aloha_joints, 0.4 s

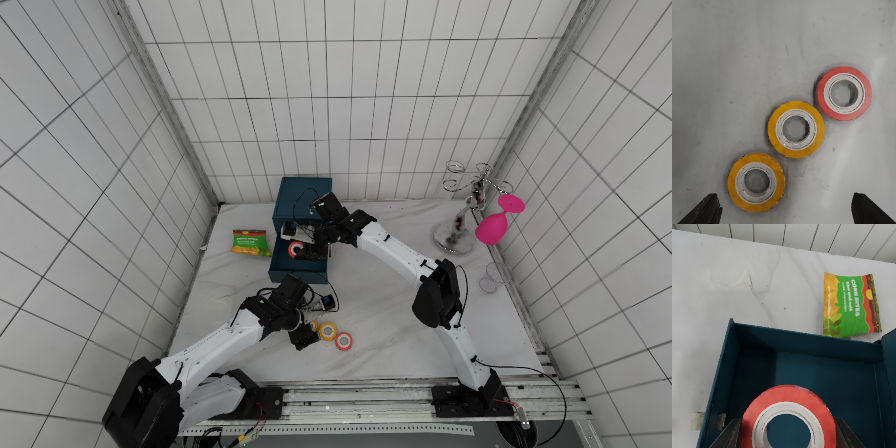R joints 44 134 132 -46 -29 -40, 372 172 191, 7 76 -65, 99 2 14, 53. L joints -35 66 37 -38 14 30, 181 126 79, 17 -42 -89, -93 -38 0, 79. Camera -107 55 875, 64 0 -76, -1 -100 -1
[-0.607, 1.146, 0.652, -0.667, 0.248, 0.524, 0.86, 0.762, 2.344, 2.298, -0.803, -0.513, -0.690, 0.58]

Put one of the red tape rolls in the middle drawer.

[-0.800, 1.487, 0.853, -0.645, 0.350, 0.883, 0.87, 0.773, 2.518, 2.367, -0.690, -0.516, -0.682, 0.14]
